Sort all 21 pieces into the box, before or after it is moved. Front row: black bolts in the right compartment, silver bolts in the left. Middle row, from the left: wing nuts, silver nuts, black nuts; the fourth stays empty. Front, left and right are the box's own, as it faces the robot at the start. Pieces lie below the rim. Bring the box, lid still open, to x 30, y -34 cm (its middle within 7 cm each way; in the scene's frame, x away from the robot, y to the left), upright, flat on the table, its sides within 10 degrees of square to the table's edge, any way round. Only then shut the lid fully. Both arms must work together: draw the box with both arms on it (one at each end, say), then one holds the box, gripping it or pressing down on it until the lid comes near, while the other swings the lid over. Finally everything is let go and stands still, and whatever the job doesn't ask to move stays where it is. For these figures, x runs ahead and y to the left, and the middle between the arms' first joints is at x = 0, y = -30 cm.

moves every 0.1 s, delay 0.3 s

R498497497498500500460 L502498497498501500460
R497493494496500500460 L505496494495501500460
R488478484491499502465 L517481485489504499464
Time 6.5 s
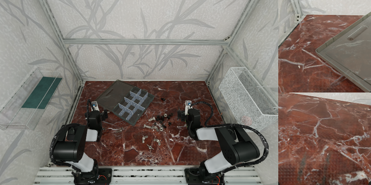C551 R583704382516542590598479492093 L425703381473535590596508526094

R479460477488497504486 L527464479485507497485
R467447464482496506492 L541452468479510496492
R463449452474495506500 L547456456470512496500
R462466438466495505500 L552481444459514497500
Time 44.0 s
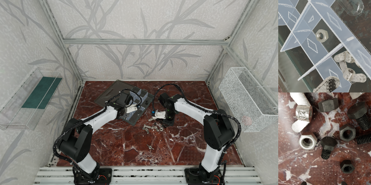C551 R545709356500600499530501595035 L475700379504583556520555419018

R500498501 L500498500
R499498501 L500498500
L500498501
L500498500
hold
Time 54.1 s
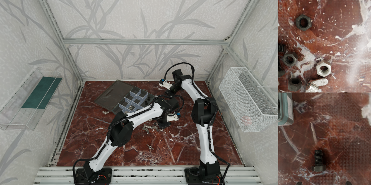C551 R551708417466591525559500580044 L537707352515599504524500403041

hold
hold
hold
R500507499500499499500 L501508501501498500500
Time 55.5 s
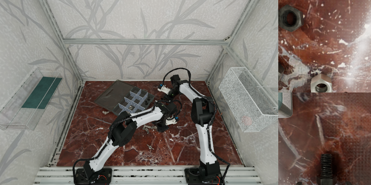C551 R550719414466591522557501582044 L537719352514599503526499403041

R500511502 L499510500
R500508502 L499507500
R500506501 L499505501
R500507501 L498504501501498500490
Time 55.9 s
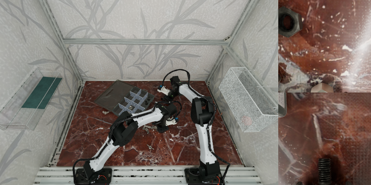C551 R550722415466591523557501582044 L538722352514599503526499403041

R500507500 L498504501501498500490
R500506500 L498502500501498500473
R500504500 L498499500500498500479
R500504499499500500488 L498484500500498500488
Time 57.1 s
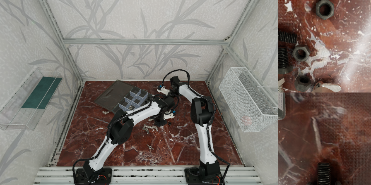C551 R549723416465590524556500583023 L531709359513599504538499407023

R502502498 L425493543494473507490
R502502498 L434497542496475506490
R502502498 L439502539497477506490
R502502498 L456507524497484505490
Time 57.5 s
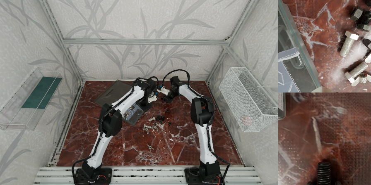C551 R549723416465590524556500583023 L506699379509600505565498424023

R502502498 L472510513497490504490
R502502498 L487505503498495503490
R502502498 L497500499
R502502498 L499496498
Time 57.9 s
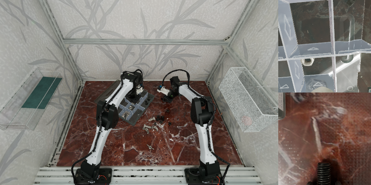C551 R549723416465590524556500583023 L488701393504600504581499441023

R502502498 L499495498
R502501498 L499495498
R502501498 L499495498
R501502498 L499495498
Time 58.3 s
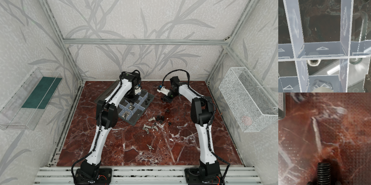C551 R549723416465590524556500583023 L486703394502600503583499444023

R501501498 L500495499
R501501498 L500497499
R501501498 L500497500
R501501498
R500501498 L500498500
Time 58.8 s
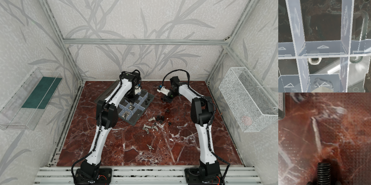C551 R549723416465590524556500583023 L486702394502600503583500444023

R501501498
R501501498
R500501498
R501501498 L499504498
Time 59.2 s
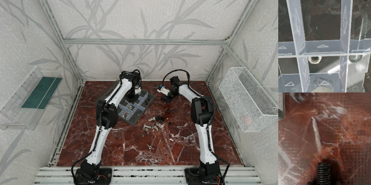C551 R549723416465590524556500583023 L486702394502600503583501444023

R501501498 L498509496501500499490
R501501498 L497517494500500499490
R500501498 L498517498502499498490
R500501498 L502508505506499497490
R501501498 L502504507507499496490
R501501498 L502500507507500497490
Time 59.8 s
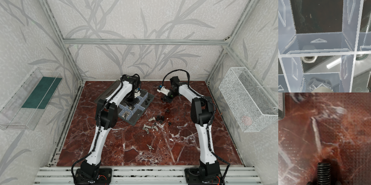C551 R549723416465590524556500583023 L484710389498600496583499444023

R501501498 L502496506506500497490
R500501498 L501498506504500498490
R501501498 L500502503502500499490
R501501498 L500500502501500499514
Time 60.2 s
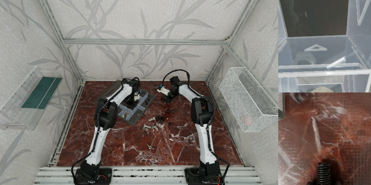C551 R549723416465590524556500583023 L484716389499600497583499444023

R501501498 L499499501501500499506
R500492498 L500486501
R500483497 L500473502
R491459494500503497490 L501446504506497497500
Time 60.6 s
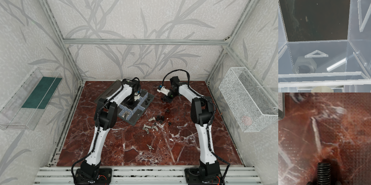C551 R549723416465590524556500583023 L484716389499600498583500444029

R482435490502506495490 L501425503510495495500
R462416482505511491490 L486443477513484493512
R444399481511514490490 L472460455516475490512
R431406483516516490490 L459478434518468488507
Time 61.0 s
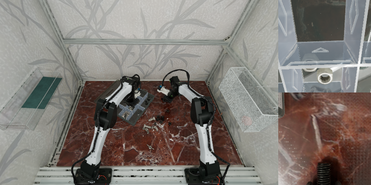C551 R549723414468592521558501582023 L485709392501600502583500445029

R429425483517519490490 L462485443524464485500
R441452483514520490490 L476492472523470486500
R453469487512520491490 L485496492518478488500
R471485499509517494490 L497501511511487492500
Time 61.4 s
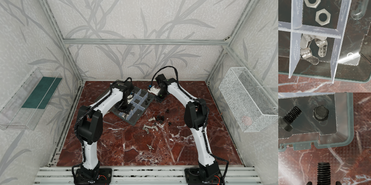C551 R530709404486596523563491577023 L474699369503600509593500463040

R485496504506513496490 L499509512505492496500
R497492508505509500490 L501506511503496498500
R500482511506506503490 L500506509502497499500
R499474513508504505490 L499506506
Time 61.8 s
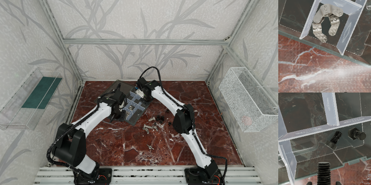C551 R512705396501595530569477569023 L468698360509597523598495483040

R496473514508503506490 L499505506
R495473514508502507490 L499504505
R495473515508502507490 L499505505
R495476513507501506490 L499504504
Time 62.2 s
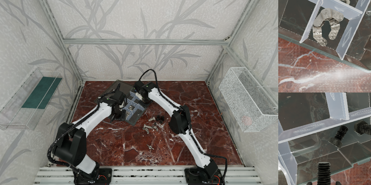C551 R513708395508596528571475566023 L468699361509597524599494485040

R495479511506501506490 L498503503
R497486507504501504490 L499501502
R499493503
R499494501
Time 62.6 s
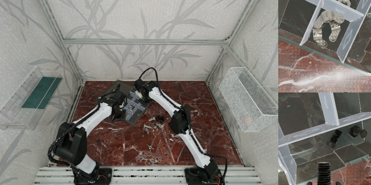C551 R512704397505595532572475564023 L469700362509596525599494486040

R498494501
R498495501
R498495500
R499495500
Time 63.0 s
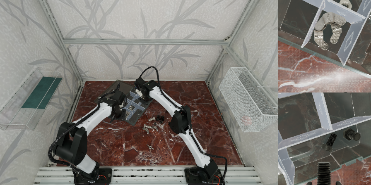C551 R512703398504594534573475563023 L468700363509596526599494486040

R499495500
R499496500
R499496500
R499496500
R499497500
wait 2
R500502499
R501502499
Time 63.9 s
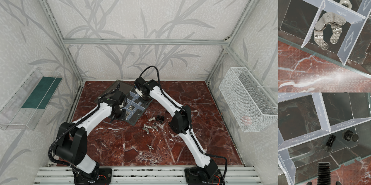C551 R512702398503594535574475563023 L468700363509596526599494486040

R501502499
R501502499
R501502499
R501502499
R501502499
R497503501501499505490 L497499498
R493505504502498511490 L494498497
R491512506502498513490 L481495490498498501500
R487516513503498514490 L469491484497496501500
R487526513502498509490 L455488480497495501500
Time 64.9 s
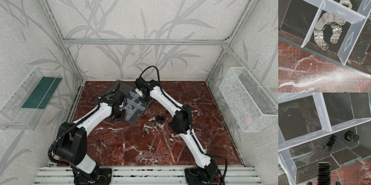C551 R512702397501594534574476563023 L468700363509596525599494486040

R489536509499498504490 L449486478497494501500
R491531506 L453488479497495501500
R493529504 L460491480497497501500
R497531501497498498490 L476494485
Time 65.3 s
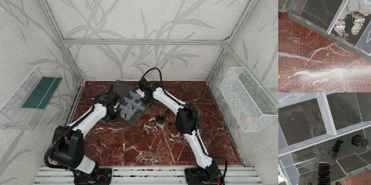C551 R511706399492594534576484563023 L457699359505597523600496495040

R499532499496498497490 L487495489498502500500
R500531498496498497514 L497498497499503499500
R500530498496499497506 L501501502500503499500
R501513497496498497500 L502501503
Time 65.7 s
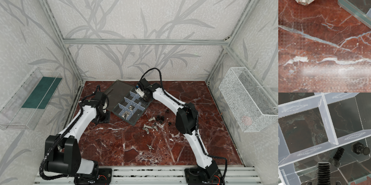C551 R509706400488592537576485563023 L444697355501598520600498503040

R502493496498498498500 L502501503
R507470486497493497500 L502500503
R510449477498488497500 L502499503
R514455452493472493512 L502499503
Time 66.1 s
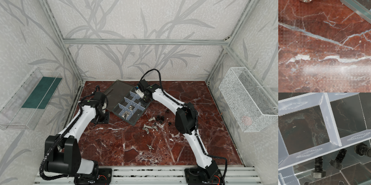C551 R509709400489593535576485563029 L443698354501598519600499502040

R517462431490459490512 L502499503
R518477414487446490508 L502499503
R515492407486438490500 L501499502
R506510411487437494500
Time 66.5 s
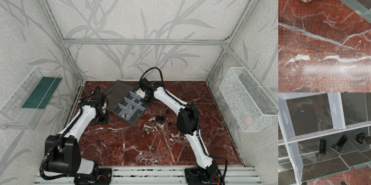C551 R513702393490595529566484574037 L443698354501598519600499501040

R501521419490439498500
R499526442491454501500
R498526462493468501500
R495513482497481503500
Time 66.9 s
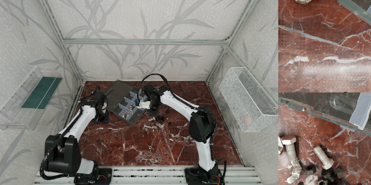C551 R519701368488599509517493598041 L444698355502598519600498500040

R495505489498489502500
R496500490498493501500
R497498490498495501500
R498498489497496500500
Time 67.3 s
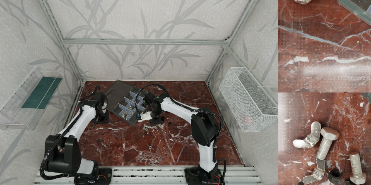C551 R519709358486599499488499599041 L444698355503598519600497500040

R499498489497497500500
R500498490497497499500
R501498493
R502499495
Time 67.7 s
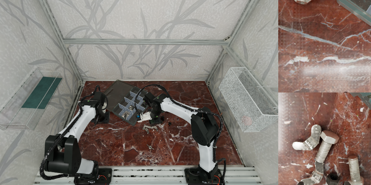C551 R518709358485599499484498599041 L444698355503598519600497500040

R502498497
R501498499
hold
R500498501
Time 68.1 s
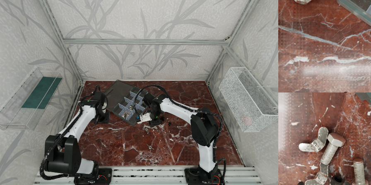C551 R518709356485599497482500598041 L444698355503598519600497500040

R499498501
R499498502
R499498502
R499498502
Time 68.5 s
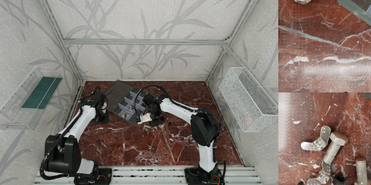C551 R518709355486599496482501598041 L444698355503598519600497500040

R499498502
R499498502
R499498502
R498506504501500501500
R497513506502498502500
R496524507502498502500
R497534506501497501500
R500538503
R502539501
R503539500497500498500
R504538499496500497500
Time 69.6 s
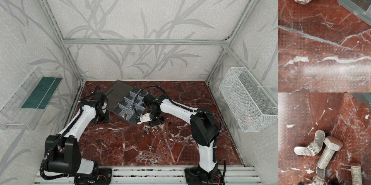C551 R517711357483599499480497598041 L444698355503598519600497500040

R504535499496500497500
R505533498496500497500
R506529497496501497500
R507527496496501497500
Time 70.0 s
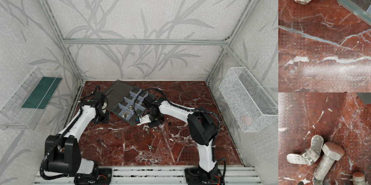C551 R516716358483599500479496598041 L444698355503598519600497500040

R507524496496501497500
R507523495496501497500
R507522495496501497487
R508522495496501497487
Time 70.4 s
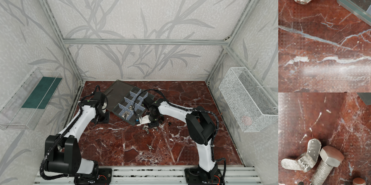C551 R516718358483598500478496598041 L444698355503598519600497500040

R507518495496501497473
R505509497497501498480
R499486501499506500488
R496470503499512500489
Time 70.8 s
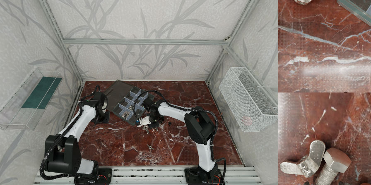C551 R517722357484599498478498598025 L444698355503598520600497500040

R489442505497531501490
R482417509497549502490
R475419510495564502490
R474433506492572501490
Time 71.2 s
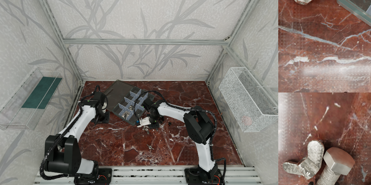C551 R517720357485599497484501599020 L444698355503598520600497500040

R477461503488576501490
R479486503486579500490
R480499505486580501490
R476496509488581503490
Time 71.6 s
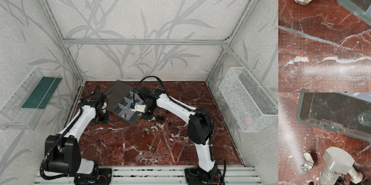C551 R507698362479598504539505592020 L444698355503598520600497500040

R472489512491581506490
R470485515493581508490
R471487514494578509490
R473491514494574509490
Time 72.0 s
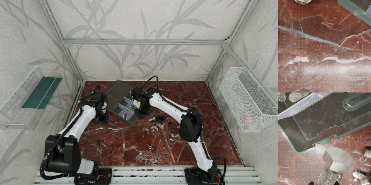C551 R500700363483599502590515540020 L444698355503598520600497500040

R480499511496556506490
R486504510498540505490
R493500508501524503490
R495494508504514502490
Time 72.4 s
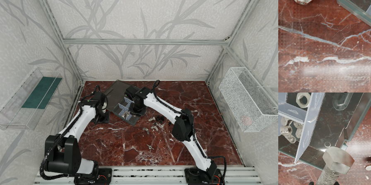C551 R491700366480598507593521471019 L444698355503598520600497500040

R496493507505508501490
R497493506505505501490
R497493506505503501490
R497493505505502500490
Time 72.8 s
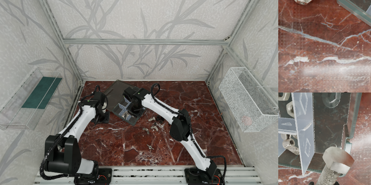C551 R489702367480598507583520448019 L444698355503598520600497500040

R497492504504501500490
R498492503503501500490
R498492503
R499494503
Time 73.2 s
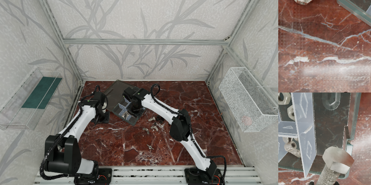C551 R489702367481598509582521446019 L444698355503598520600497500040

R500497501
hold
R501502499
R501503499
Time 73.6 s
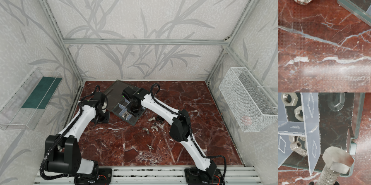C551 R488700368480597512581523446019 L444698355503598520600497500040

R501503500
hold
hold
hold
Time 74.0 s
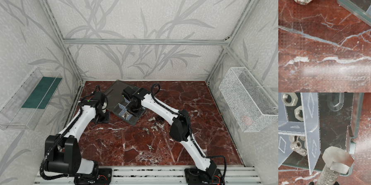C551 R488700368481597512581522446019 L444698355503598520600497500040

hold
R498507502503500499490 L500500503501504500489
R496515505505501497490 L500500506501508499489
R495526506507502494490 L498499518504523499494
R495534505508502491490 L497498530506537499500
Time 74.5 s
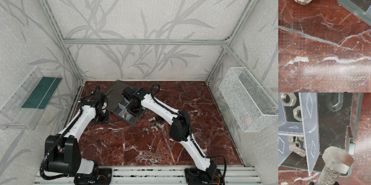C551 R488700368481598512581522446019 L444698355503598520600497500038

R497537503506501492490 L496504538508551499500
R499534503504501494490 L497510541509561499500
R501526504503501497490 L498513541511568499500
R501519506503501499490 L499513542514572499500
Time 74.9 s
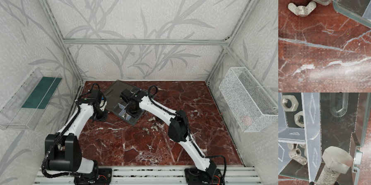C551 R486706369486597518582522447019 L441696360506597522598498482030

R501516504 L500512542518572498500
R501513503 L501512539520571497500
R501509503 L503511533520565496500
R502507503 L504511527519559495500
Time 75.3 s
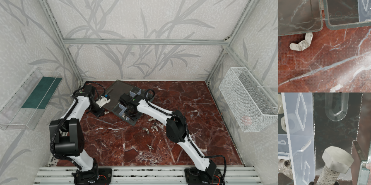C551 R486713369489598519582520447019 L436700372519596522572502431030

R504507501501501498514 L508508517514544495500
R505507500500501498506 L510507508509531495500
R506494499500499498500 L512509500504519495500
R507481497500498498500 L512511496501512494500
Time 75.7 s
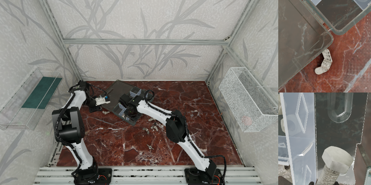C551 R485714370488597520582521447020 L433703384532592523524516404030

R519457495502485495500 L510512495499507494500
R528433494503472493500 L510511495498505494500
R544439495503455489500 L509511495498503494500
R554448496502443488500 L509511495497503494500
